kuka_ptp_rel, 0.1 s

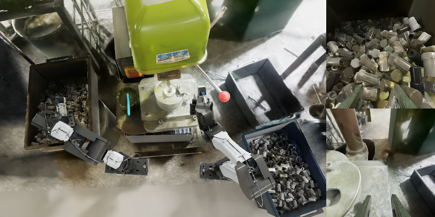R joints 31 69 26 17 20 10, 332 -97 143, 89 14 -42, 16 -99 0, 31. L joints 67 96 55 -21 34 51, 233 539 87, 67 15 -73, 15 -99 -7, 46. Camera -93 14 1183, 32 5 -95, 6 -100 -3

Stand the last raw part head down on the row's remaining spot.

R: PTP_REL {A1 -0.03, A2 -0.04, A3 0.10, A4 -0.22, A5 -0.08, A6 0.06}
R: GRIP(31.8)
L: PTP_REL {A1 -0.02, A2 0.01, A3 0.06, A4 -0.11, A5 -0.13, A6 0.01}
L: GRIP(48.2)
